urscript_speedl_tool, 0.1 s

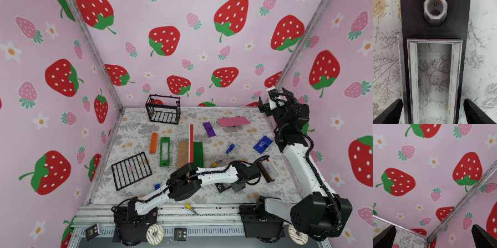R 393 456 540, -2 -10 100, 82 -57 -4, 92. L 261 852 284, 15 95 26, 44 17 -88, 74. Camera 878, 0 78 62, 100 0 0

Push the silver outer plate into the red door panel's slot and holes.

speedl(in_tool([0.000, 0.000, 0.000, 0.00, 0.00, 0.00]), a=5) # right
rq_move(0) # right
speedl(in_tool([0.000, 0.000, 0.000, 0.00, 0.00, 0.00]), a=5) # left
rq_move(48) # left
